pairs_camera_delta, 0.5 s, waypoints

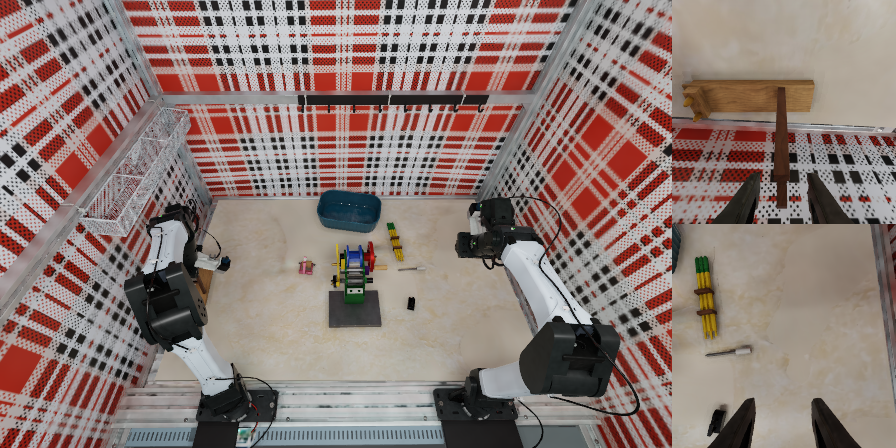R 376 68 852, 1 14 99, 100 5 -2, 39. L -435 152 871, -26 63 73, 9 77 -63, 34. Camera 895, 0 -64 -77

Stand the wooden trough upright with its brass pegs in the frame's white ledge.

R: position x=+0 y=+0 z=+0 rotation rx=-0.1 ry=+0.0 rz=+0.0 grip=-1 | L: position x=-10 y=+29 z=+33 rotation rx=-0.2 ry=+0.6 rz=+0.0 grip=+1
